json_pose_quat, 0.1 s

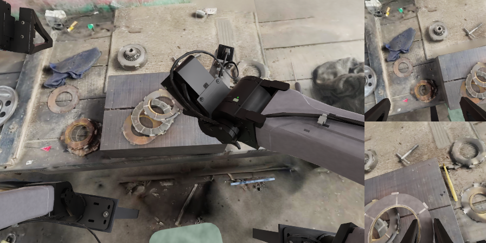R 289 2 158, 66 9 -75, -5 -98 -17, 23. L 276 350 321, 50 1 -87, -2 -100 -2, 92. Camera 24 2 597, 40 11 -91, 14 -99 -5
{"right": {"position": [0.289, 0.002, 0.158], "rotation": [0.070, -0.933, 0.055, -0.350], "gripper": 0.023}, "left": {"position": [0.276, 0.350, 0.321], "rotation": [0.008, -0.966, 0.011, -0.256], "gripper": 0.092}}

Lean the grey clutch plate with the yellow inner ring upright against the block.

{"right": {"position": [0.269, -0.038, 0.158], "rotation": [0.130, -0.942, 0.145, -0.274], "gripper": 0.016}}
